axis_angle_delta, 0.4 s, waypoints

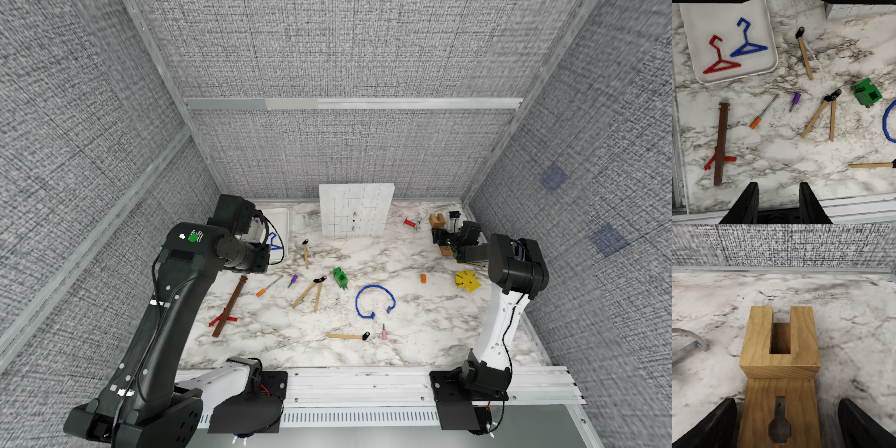R 558 -400 16, 88 3 -48, 4 -100 0, 74. L 245 266 283, 40 -4 -91, -10 -100 0, 31. Camera -57 67 796, 64 0 -77, 0 -100 0

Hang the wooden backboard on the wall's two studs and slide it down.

right position: 0.6 0.3 -0.3; rotation: 0.30 0.92 -0.25 0.7; gripper: 7.4
left rotation: 0.21 0.77 0.60 0.1; gripper: 3.0
